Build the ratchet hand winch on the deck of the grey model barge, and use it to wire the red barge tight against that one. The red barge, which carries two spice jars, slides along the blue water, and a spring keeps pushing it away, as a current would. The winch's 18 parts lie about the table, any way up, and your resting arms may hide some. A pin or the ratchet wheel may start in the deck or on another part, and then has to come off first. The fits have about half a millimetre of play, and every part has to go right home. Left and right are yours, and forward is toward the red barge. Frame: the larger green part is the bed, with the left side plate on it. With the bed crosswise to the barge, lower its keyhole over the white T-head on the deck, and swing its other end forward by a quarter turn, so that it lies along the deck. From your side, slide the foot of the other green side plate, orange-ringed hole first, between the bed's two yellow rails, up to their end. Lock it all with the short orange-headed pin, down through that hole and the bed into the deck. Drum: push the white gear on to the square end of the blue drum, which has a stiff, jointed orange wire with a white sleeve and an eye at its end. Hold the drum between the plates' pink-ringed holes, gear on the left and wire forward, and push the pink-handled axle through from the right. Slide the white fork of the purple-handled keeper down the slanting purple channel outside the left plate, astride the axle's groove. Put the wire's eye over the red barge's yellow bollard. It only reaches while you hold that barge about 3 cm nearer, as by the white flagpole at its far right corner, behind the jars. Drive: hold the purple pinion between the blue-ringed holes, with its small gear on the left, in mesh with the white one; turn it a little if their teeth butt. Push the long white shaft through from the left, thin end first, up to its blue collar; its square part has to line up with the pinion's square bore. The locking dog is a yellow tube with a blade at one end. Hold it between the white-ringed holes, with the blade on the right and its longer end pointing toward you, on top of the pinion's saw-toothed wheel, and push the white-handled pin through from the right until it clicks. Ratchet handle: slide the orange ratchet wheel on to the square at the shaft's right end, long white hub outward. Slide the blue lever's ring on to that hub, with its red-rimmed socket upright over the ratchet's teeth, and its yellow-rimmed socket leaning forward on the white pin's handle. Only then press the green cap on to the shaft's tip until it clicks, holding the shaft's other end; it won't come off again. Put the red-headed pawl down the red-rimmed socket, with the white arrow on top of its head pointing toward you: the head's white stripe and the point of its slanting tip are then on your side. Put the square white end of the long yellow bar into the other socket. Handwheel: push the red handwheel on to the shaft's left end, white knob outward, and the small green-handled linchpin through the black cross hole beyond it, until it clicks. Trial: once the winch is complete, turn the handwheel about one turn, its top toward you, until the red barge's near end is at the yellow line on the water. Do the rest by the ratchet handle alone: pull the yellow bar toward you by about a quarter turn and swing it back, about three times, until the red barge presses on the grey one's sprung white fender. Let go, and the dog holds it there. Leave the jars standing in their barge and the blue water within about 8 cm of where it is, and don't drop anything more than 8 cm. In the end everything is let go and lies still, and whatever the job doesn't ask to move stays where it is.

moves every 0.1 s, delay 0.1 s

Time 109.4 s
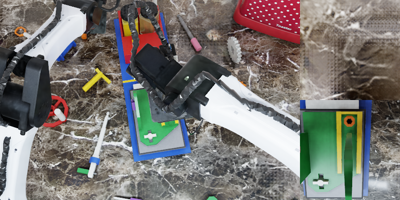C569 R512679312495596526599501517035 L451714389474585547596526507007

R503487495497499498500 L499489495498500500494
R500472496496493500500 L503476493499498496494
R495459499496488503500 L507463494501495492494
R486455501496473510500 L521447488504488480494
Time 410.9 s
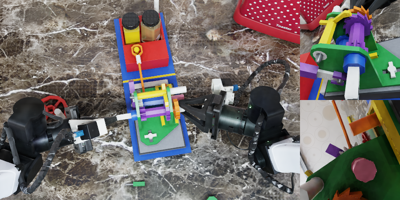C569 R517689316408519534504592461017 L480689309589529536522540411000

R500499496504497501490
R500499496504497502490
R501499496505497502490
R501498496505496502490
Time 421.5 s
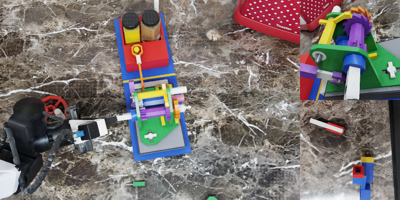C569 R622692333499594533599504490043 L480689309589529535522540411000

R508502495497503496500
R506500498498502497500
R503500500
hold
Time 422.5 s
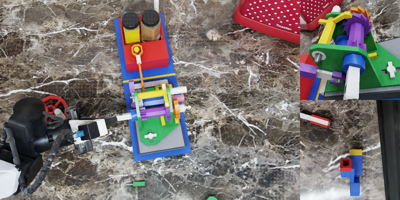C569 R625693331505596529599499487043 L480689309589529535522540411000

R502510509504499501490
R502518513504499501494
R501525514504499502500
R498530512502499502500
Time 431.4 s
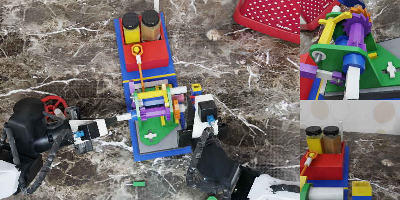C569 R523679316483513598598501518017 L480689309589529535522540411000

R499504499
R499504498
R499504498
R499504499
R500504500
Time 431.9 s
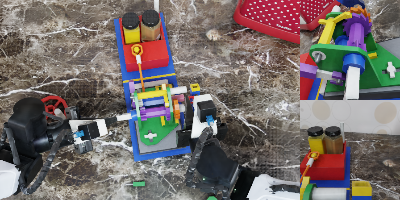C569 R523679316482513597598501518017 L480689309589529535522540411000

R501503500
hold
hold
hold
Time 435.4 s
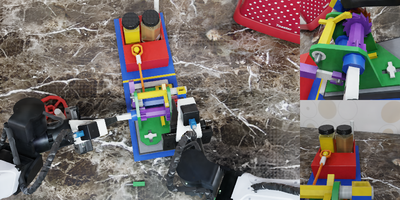C569 R515679315482513597598500518017 L480689309589529535522540411000

R492497498500496503490
R492497498500496503490
R492497498500496503490
R492497498500496503490
R492497498500496502490
R492497498500496502490
R492497498500496502490
R492497498500496502490
R492497498500496502490
R493497498500496502490
R493497499500496502490
R493498499500497502490
R493498499500497502490
R493497499500497502490
R493498499500497502490
R494498499500497502490
R494498499500497502490
R494498499500497502490
R494498499500497502490
R494498499500497502490
R494498499500497502490
R494498499500497502490
R498499500500499501490
R501501501499500500490
R504502502499501500490
R507503503498502499490
R507504503497502499490
R507504503497502498490
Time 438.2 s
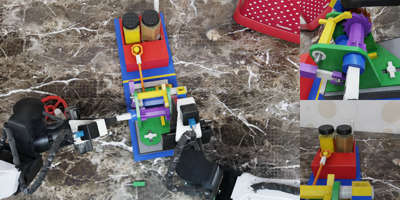C569 R515679315482514597598500518017 L480689309589529536522540411000

R506505503496502498490
R506505503496502498490
R507505503495502498490
R507506503495502498490
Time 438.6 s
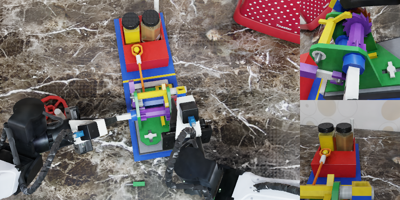C569 R515679315482516597598500518017 L480689309589529536522540411000

R507505504495502498490
R507505504495502498490
R507505503495502498490
R507504503495502498490
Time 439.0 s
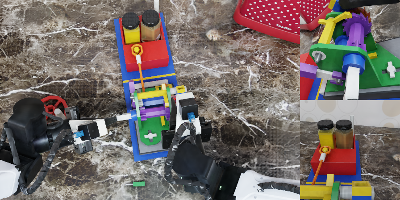C569 R515679315482520596598501518017 L480689309589529535522540411000

R506503503496502499490
R506502504497502500490
R506502504498502500490
R506502503
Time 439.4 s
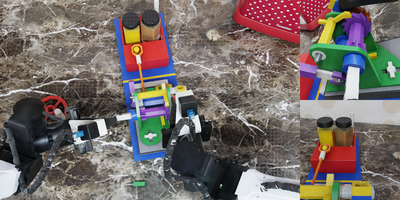C569 R515679316482523596598500518017 L480689309589529536522540411000

R506502503
R506502503
R506502503
R506502503
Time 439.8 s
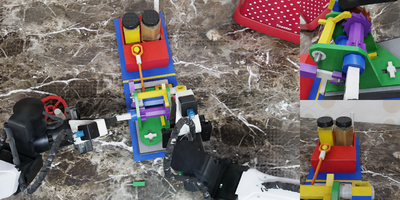C569 R515679316482523596598500519017 L480689309589529536522540411000

R506502503
R506502503
R505502502
R504502501
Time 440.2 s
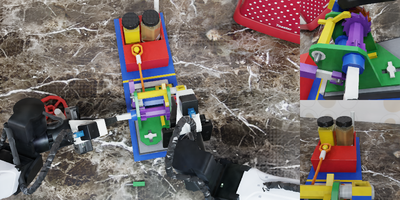C569 R515679316481524595598501519017 L480689309589529535522540411000

R504502501
R504502501
R504502501
R504502501
R504502501
R504502501
R504502501
R504502501
R504502501
R502501500500501499528
R500501500500500500528
R502501498500501498523
R510501497502505494500
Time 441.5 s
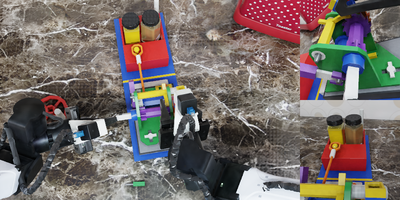C569 R512679315475525594597507524044 L480689309589529535522540411000

R516502492502507491500
R519503487502507490500
R522500481501506485500
R525498478500504481500
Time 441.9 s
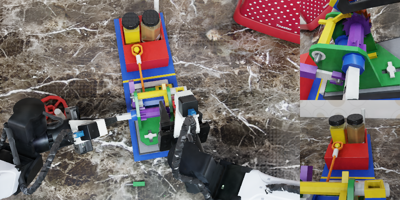C569 R512678313474526593597509524045 L480689309589529535522540411000

R530487483500501475500
R535477490500500470500
R530486493500495462500
R525506491498490452500
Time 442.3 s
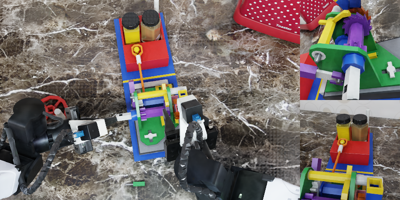C569 R514670307469530590595504531045 L480689309589529535522540411000

R522535492496484442500
R521548495494480437500
R527551497494476437500
R530551497493473439500
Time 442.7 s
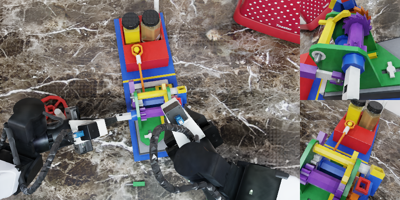C569 R514674304466549580582473551045 L480689309589529535522540411000

R536549492491468443500
R539549489489465445500
R542547482486461450500
R543546476484458453500
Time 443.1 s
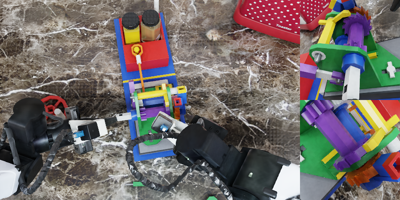C569 R520687302469573561546455577045 L480689309589529535522540411000

R544543467482454459500
R544540461479451464500
R544533455477448472500
R543528449475447478500
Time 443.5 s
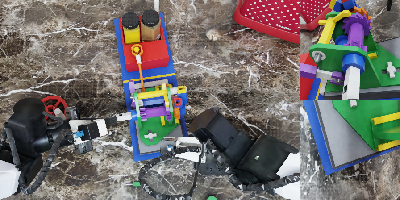C569 R529697295472591532501467594045 L480689309589529535522540411000

R539519445475448487500
R536513441475449494500
R531505444478454500500
R527500447480459504500
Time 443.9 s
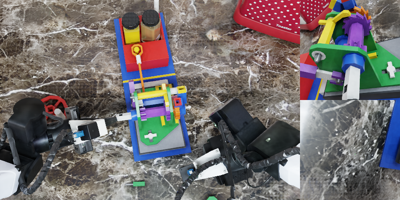C569 R535700283468595497461490591045 L480689309589529535522540411000

R523497455483466506500
R521497460486472505500
R520499468490479502500
R519502474493484499500
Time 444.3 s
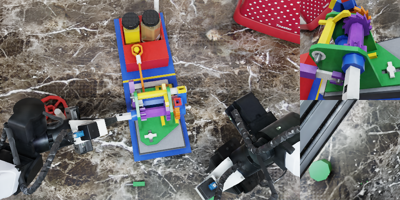C569 R537697275458588475441494580045 L480689309589529535522540411000

R519505480495488496500
R520507484496490493500
R520508485497491491500
R520509486497492490500
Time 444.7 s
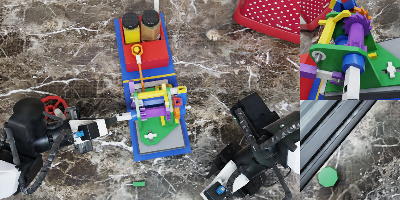C569 R536695273455584471437493577045 L480689309589529535522540411000

R520509486498492490500
R519509488498493490500
R517509490499494491500
R514508493499496493500
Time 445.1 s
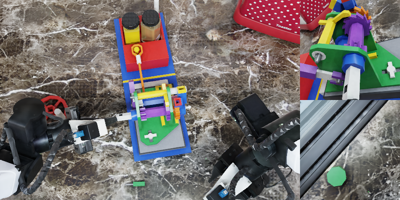C569 R538696270458585467433496574045 L480689309589529535522540411000

R510506496500498495500
R507505497500499496500
R504503498
R501502500
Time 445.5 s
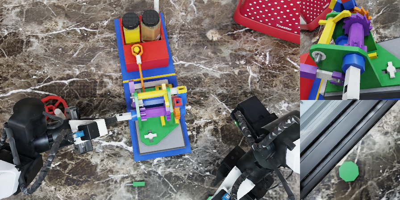C569 R541697269464587466430499572045 L480689309589529535522540411000

hold
hold
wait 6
R493506502502497503500
R488512502504493504500
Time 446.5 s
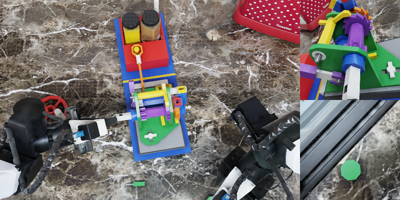C569 R542698269465587466430500572045 L480689309589529535522540411000

R485519499503490505500
R482522498503489505500
R483522496503492505500
R484521495502495504500
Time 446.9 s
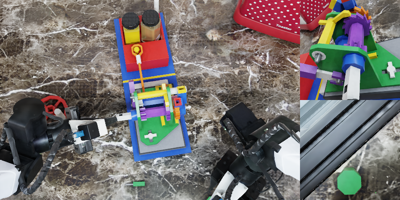C569 R539704268467587464425499566045 L480689309589529535522540411000

R486516495502498504500
R488513496501500503500
R490508496500500503500
R492506496
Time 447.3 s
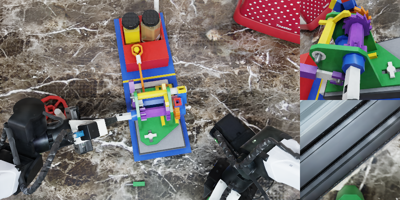C569 R537710265468588463422498563045 L480689309589529535522540411000

R494503497
R495501498
R495499499
R495498499
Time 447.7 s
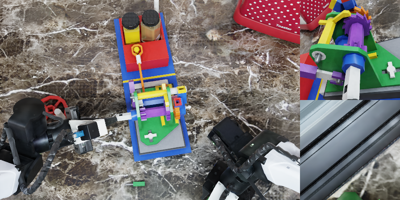C569 R536712264468588464423498563045 L480689309589529535522540411000

R496498498
R496498498
R497498498
R497499499
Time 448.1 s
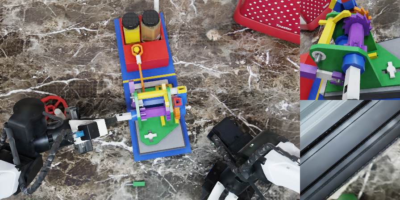C569 R536712264467587463422497563045 L480689309589529535522540411000

hold
hold
hold
hold
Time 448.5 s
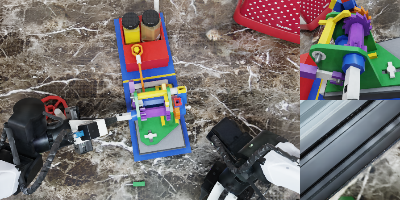C569 R535712264466586463422497563045 L480689309589529535522540411000

hold
R500500500500500500460
R500500500500500500460
R500500501500500500476
R500500500500499500476
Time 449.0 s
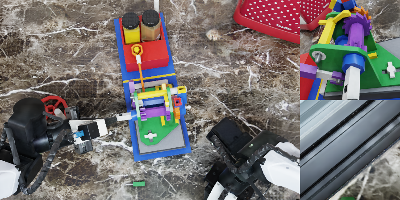C569 R535712264466586463422497563025 L480689309589529535522540411000

R500500500500499500476
R500499501
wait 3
R503492498499500498490
R506485494497500497490
R503474497496505497490
R500466501496509498490
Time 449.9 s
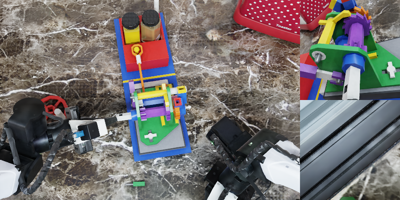C569 R535710264467586461422499563025 L480689309589529535522540411000

R494467510494522499490
R490471515490533500490
R489475521485542500490
R487476525482547501490
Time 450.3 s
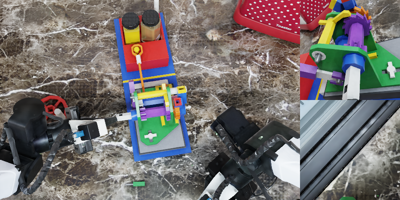C569 R533701267460585465436501577025 L480689309589529535522540411000

R487474529480550502490
R486473531479550504490
R486472535479550506490
R486472538478549508490
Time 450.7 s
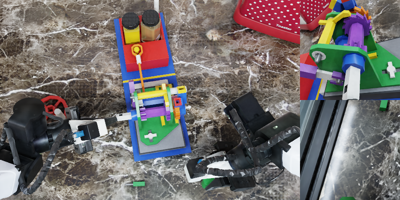C569 R531695275445579472478518596025 L480689309589529535522540411000

R488473540477548510490
R489473542477547511490
R490473543476546513490
R490472544475545514490
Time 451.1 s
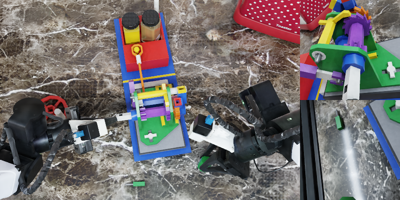C569 R529690284431570484522542588025 L480689309589529535522540411000

R492472545474543516490
R494473545473542518490
R496474545472540520490
R498476544470538521490
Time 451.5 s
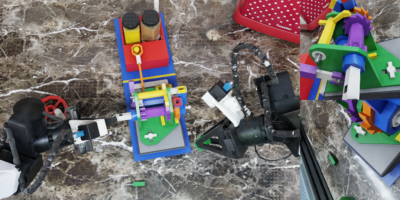C569 R528685295419559500549567557025 L480689309589529535522540411000

R500479540468535522490
R503481538467534523490
R505480536467531525490
R507480536467529526490
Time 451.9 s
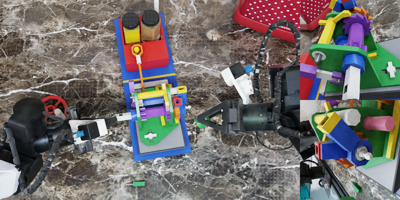C569 R529681306412546514547587511025 L480689309589529535522540411000

R509482535468525527490
R511484533470523527490
R511495528476518523490
R511503523483514519490
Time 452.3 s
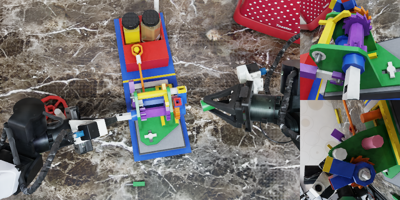C569 R532680314408532525523592467024 L480689309589529535522540411000

R505514516492509512490
R501520510499506507490
R493513506504503503490
R488504505506503502490
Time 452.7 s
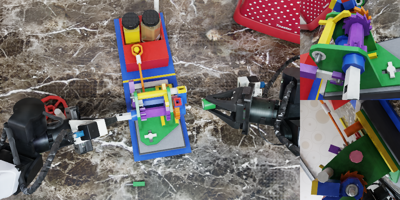C569 R533688316408526528508585447024 L480689309589529535522540411000

R484496503508501501490
R485495502507502500490
R492496505506503500490
R498496508506504499490
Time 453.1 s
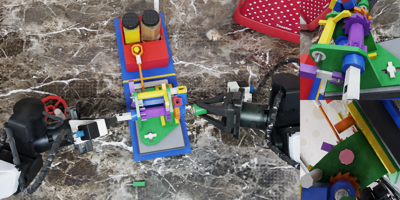C569 R528690314406525525508585448024 L480689309589529535522540411000

R502495509506504499490
R502496508506504499490
R502496508506504499490
R502496508506504499490
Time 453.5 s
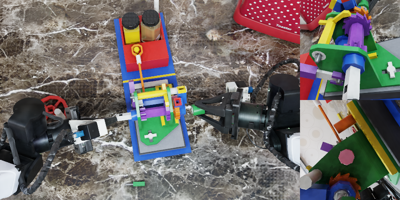C569 R528690314407525526508585448024 L480689309589529535522540411000

R501496506506503500490
R501496504504502500490
R500497503503501500490
R500497502
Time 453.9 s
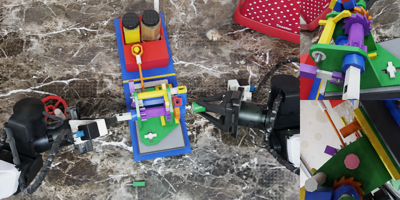C569 R528690316408524529507587451024 L480689309589529535522540411000

R500498501
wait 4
R499498499500499501490 L500499501501501501500
R498498499500498501490 L500498501502501501500
R497498499 L501498501503501501500
